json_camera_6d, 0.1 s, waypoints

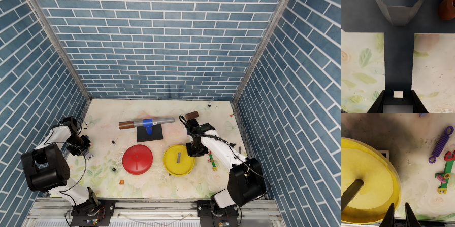R 131 226 834, -2 62 78, 99 -8 9, 15. L -492 220 878, -5 62 78, 59 -61 53, 32. Camera 899, 2 -62 -78
{"right": {"position": [0.131, 0.226, 0.834], "rotation": [-0.120, -0.780, 0.615, 0.993, -0.083, 0.088], "gripper": 0.015}, "left": {"position": [-0.492, 0.220, 0.878], "rotation": [-0.806, -0.487, 0.335, 0.589, -0.614, 0.525], "gripper": 0.032}}

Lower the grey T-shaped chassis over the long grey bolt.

{"right": {"position": [0.131, 0.226, 0.833], "rotation": [-0.117, -0.782, 0.612, 0.993, -0.089, 0.076], "gripper": 0.014}, "left": {"position": [-0.494, 0.210, 0.868], "rotation": [-0.804, -0.503, 0.317, 0.591, -0.616, 0.520], "gripper": 0.000}}
